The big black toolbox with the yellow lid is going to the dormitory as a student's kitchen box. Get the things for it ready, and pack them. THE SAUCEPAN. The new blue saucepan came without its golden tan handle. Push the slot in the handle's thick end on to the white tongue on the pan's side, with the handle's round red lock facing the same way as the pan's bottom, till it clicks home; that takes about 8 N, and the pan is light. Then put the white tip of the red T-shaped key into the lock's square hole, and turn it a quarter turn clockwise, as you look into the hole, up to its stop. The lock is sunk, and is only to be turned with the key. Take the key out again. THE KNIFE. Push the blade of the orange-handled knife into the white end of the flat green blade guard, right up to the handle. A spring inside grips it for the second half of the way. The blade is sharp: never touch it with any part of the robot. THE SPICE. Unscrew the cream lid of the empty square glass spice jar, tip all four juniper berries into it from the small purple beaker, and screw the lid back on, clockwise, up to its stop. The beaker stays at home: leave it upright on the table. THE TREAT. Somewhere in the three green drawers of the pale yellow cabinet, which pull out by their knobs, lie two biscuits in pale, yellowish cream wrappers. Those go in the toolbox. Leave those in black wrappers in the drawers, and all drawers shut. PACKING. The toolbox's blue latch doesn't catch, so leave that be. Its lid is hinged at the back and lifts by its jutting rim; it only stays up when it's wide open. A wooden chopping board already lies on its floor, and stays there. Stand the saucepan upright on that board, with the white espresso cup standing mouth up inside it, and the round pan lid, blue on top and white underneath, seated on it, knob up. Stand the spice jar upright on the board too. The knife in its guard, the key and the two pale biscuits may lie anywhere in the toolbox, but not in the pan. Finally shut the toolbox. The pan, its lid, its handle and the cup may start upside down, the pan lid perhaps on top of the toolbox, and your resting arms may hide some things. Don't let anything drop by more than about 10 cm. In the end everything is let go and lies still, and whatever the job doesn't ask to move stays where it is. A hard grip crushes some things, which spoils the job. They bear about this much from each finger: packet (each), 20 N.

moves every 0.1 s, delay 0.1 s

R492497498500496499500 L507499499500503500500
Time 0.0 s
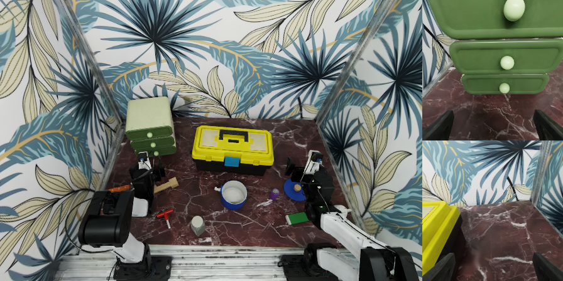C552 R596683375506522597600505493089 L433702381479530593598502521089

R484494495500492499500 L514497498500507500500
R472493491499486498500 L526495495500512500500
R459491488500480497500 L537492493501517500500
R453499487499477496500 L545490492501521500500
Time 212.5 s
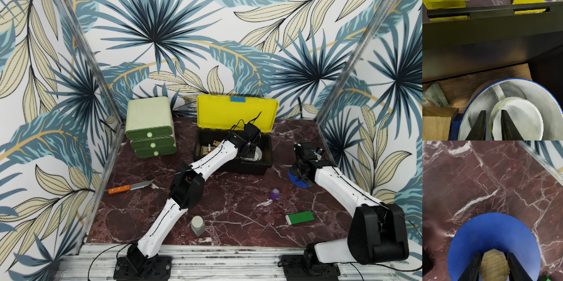C552 R603701369532586540577501437030 L546708400527585545595485472015

R475451526497476500490 L501453500505501490500
R466455530496473500490 L502435500507502485500
R461475524493474499490 L501427501509502483500
R457490520492476499490 L501424506511502481500
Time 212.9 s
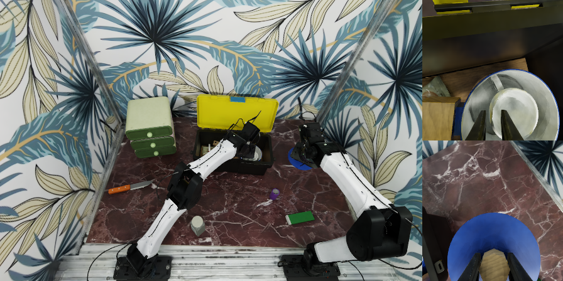C552 R597681379524583550588502453030 L545704398529585543594482471015

R458497517493478500490 L501431507512502481500
R471501511494485500490 L502450506509501485500
R469502513496486500490 L496460503508503488531
R465503515497486500490 L490463501507505490531
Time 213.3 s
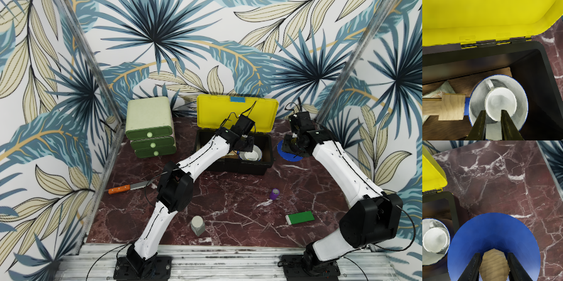C552 R586677385516585550596499471030 L543691398539579547591474469023

R456503521498483501490 L482461499507506491516
R465504517498487501490 L487457503508505491500
R465507516498488501490 L482458501509507493500
R463509516498488501490 L476465496508509496500
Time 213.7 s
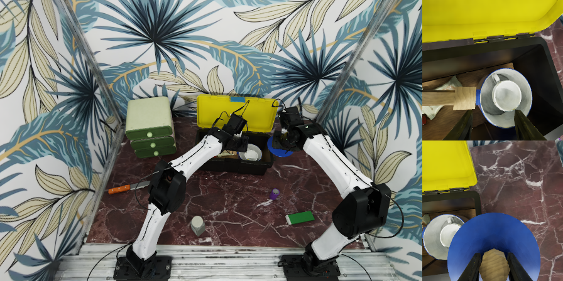C552 R576676390510586550599498483030 L537689397542579545590471467046

R455511519499486501490 L466474491506511500500
R463511515499488502490 L474473496506509499500
R465513513499489502490 L473475495506510500500
R464513516500490502490 L470480490504511501500
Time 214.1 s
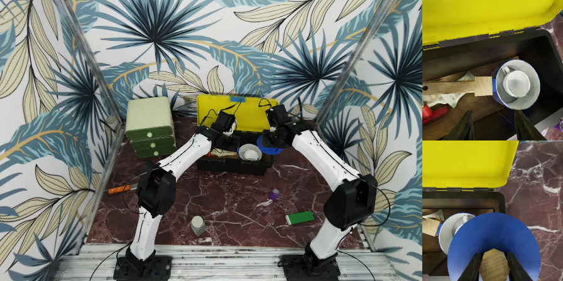C552 R566679393505587550600497494030 L527687395543580543588474461046

R457514519501489502490 L462486485503512503500
R463514516501491502490 L470483489503510501500
R470513513501493503490 L470482490504510502500
R475511512501494503490 L469484488504512502500
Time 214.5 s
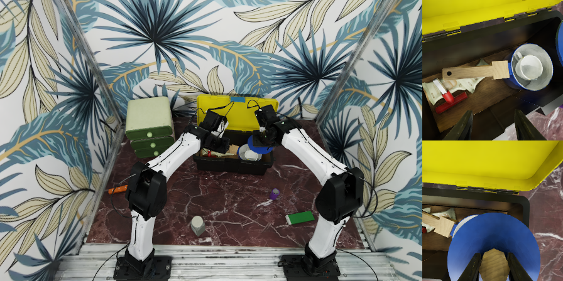C552 R556682396502587549600496503030 L516687393542583538586477455046

R473510514502494503490 L461489484503513504500
R475510512502494503490 L469487488503510502500
R480509509501495502490 L470487488503511502500
R487506507501497502490 L470488487503512503500
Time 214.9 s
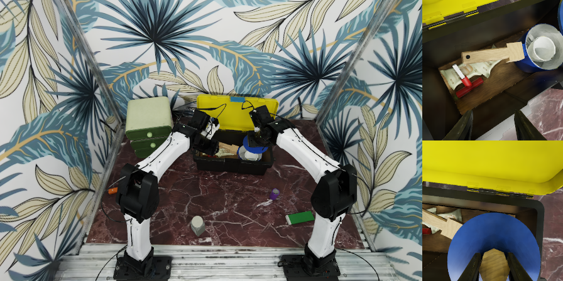C552 R552684398500587549600497506030 L505688390540586533584481448046

R489504507501498502490 L462492483502513504500
R490504506501498502490 L469490487503510503500
R490504506501498502490 L469490486503511503500
R491505504501498502490 L469491485503512503500
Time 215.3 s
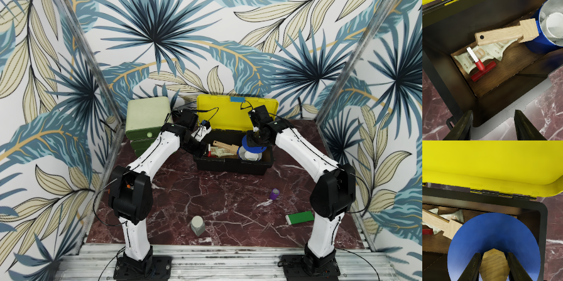C552 R551684399499587550600497507030 L494689387537589528580485442046

R493503503 L463494483502513504500
R496501502 L470492487502510502500
L470493487502511502500
R500502500 L470494485502512503500
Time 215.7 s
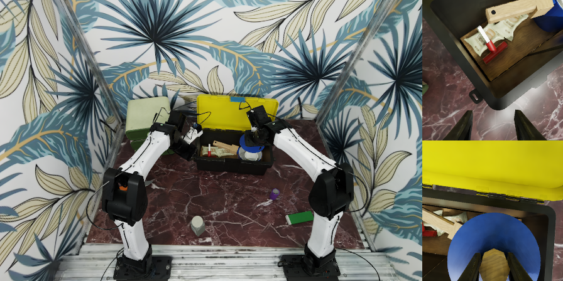C552 R549685400497586551600499508030 L482691384533591524576489436046

R501502499 L463496482502513504500
R501502499 L471494485502510503500
R502502499 L471494485503511503500
R502502499 L470496485502512503500
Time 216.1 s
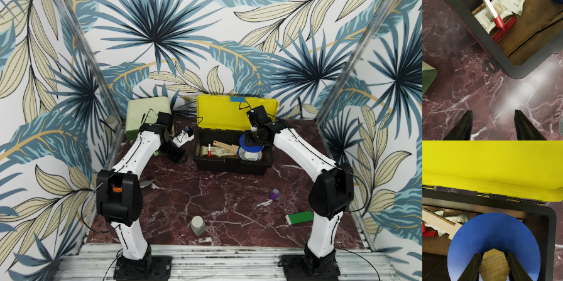C552 R548685400497586551600499508030 L472693380530593519571491430046

R501502499 L462499483502512505500
R501502499 L470496487502510503500
R501502499 L471497486502511504500
R501502499 L468498485502512505500
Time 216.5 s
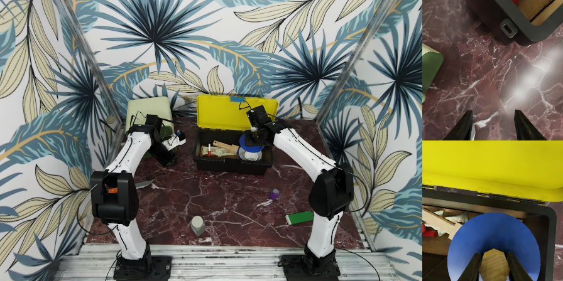C552 R548685400497586551600499509030 L461695378528595515565493425046

R501502499 L460500484502512507500
R501502499 L467499485502509506500
R501502499 L469499485502510506500
R501502499 L467500485502511506500
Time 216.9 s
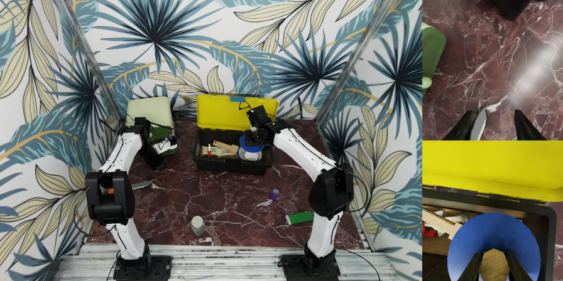C552 R548685400497586551600499509030 L450697375524596512559495420046

R501502499 L460502484501512507500
R501502499 L468500486501509506500
L469502485500510506500
L468505484500511507500
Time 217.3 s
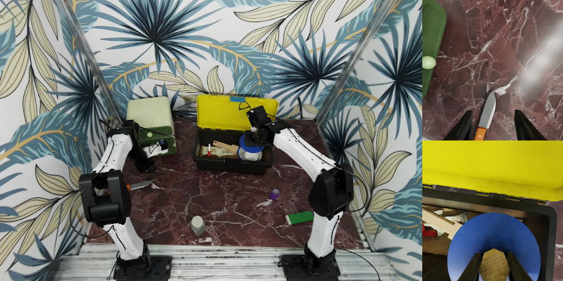C552 R549685400497586551600499509030 L439699372519598510553498415046

L460507482499512507500
L468506485499509506500
L469507486499510506500
L468510485498511506500
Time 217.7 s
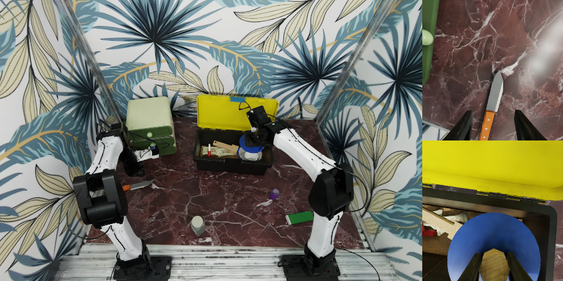C552 R549685400497586551600499509030 L428701368513599508547501412046

L461514484497512507500
L468512487498509506500
L471513488498510506500
L474512490499510505500
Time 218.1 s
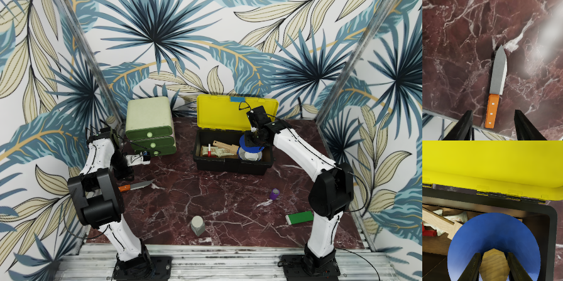C552 R549685400497586551600499509030 L417704364508600504539501408046

L472512491499509505500
L474512491499507505500
L481510493499506504500
L485508494499506503500
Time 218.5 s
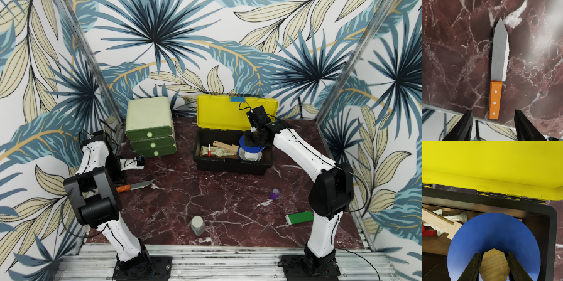C552 R549685400497586551600499509030 L409707362503600503533501406046

L487508494500505502500
L488507494500504502500
L490507495500503502500
L491506496500503502500
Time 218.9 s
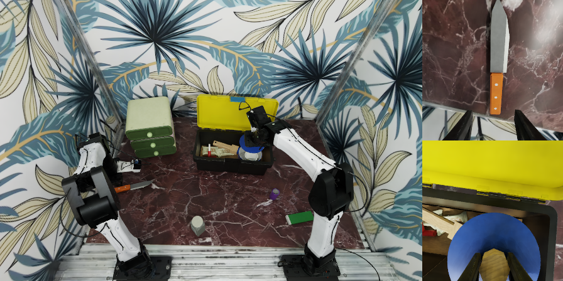C552 R549685400497586551600499509030 L405709361501600502529502404046

L491507495499503501500
L491507494
L493506494
L496503496
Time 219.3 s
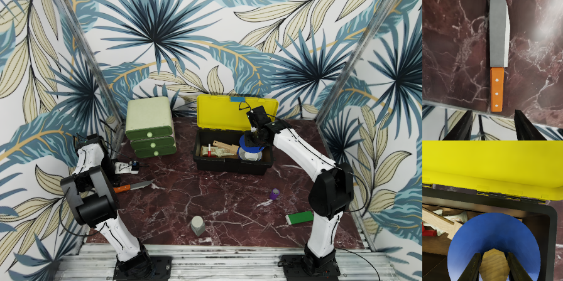C552 R549685400497586551600499509030 L402710360499600501527502404046

L499502497
L500502497
L500502497
L500502498
L500502497
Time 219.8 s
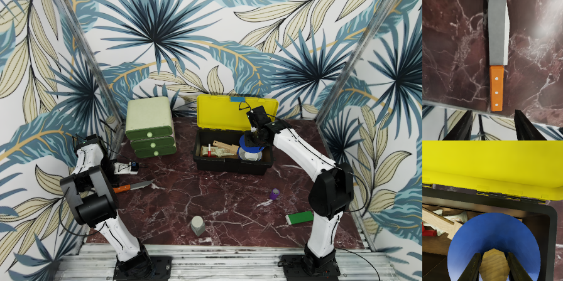C552 R549685400497586551600499509030 L402710360499600501526501404046

L500501498
hold
hold
L500498500
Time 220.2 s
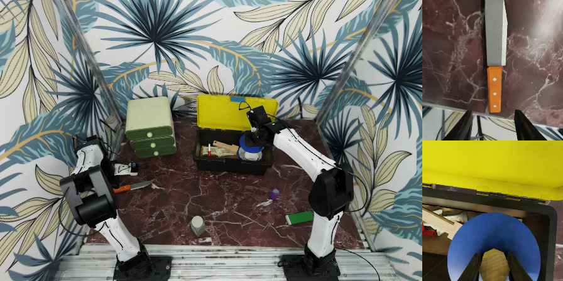C552 R549685400497586551600499509030 L402711359500600501526501404046

L500498500
L500498500
L500498500
L500498500
L500498500
hold
L501498500
L501498501
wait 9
R500505498 L501505500
R501511496500499500490 L501511499
R501517495502498500490 L501521498500500501500
R500516497506498500490 L501529499
R497508501511498501490 L499532501
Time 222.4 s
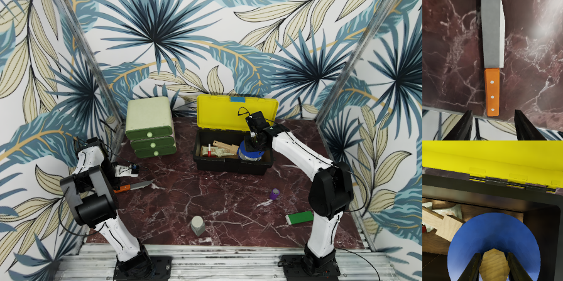C552 R550694396499589546600496509030 L402714358500600500526500404046

R495498506516498501490 L497533504
R493489508518498501490 L496532505
R493493508515498500490 L496532504
R494497508511499500490 L497528503
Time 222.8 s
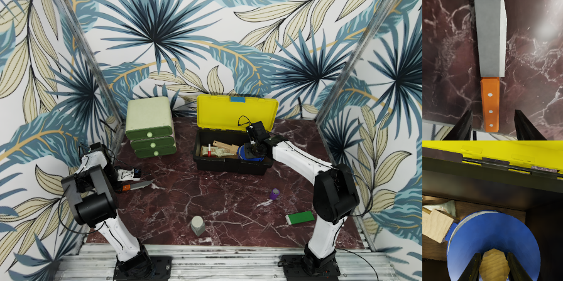C552 R551699395499585553599495510030 L402721358499600502526502404046

R495501507507499500490 L498523502
R497502504504499500490 L498517501
R498502503503499500490 L499515499
R498502502 L500514498
